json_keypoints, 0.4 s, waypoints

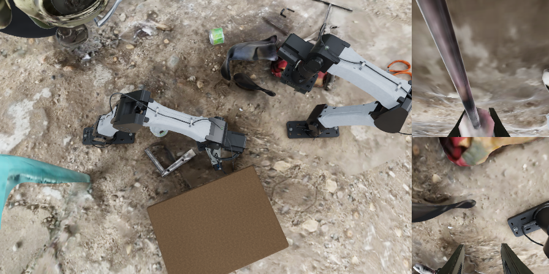R 111 -276 173, 12 3 -99, -49 -87 -8, 43. L -32 11 42, 29 7 -95, -27 96 -1, 23. Camera -297 23 1026, 26 0 -96, -3 -100 -1
{"right": {"points": [97.2, -280.1, 292.4, 126.6, -249.0, 176.0, 95.5, -303.6, 170.6]}, "left": {"points": [-66.6, 3.0, 156.5, -37.4, 32.0, 41.7, -26.0, -9.6, 42.2]}}

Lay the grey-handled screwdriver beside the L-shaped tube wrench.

{"right": {"points": [127.9, -393.9, 281.6, 166.9, -372.0, 165.7, 127.9, -423.0, 160.8]}, "left": {"points": [-70.5, 9.8, 128.7, -40.2, 31.0, 14.1, -34.6, 11.8, 13.8]}}
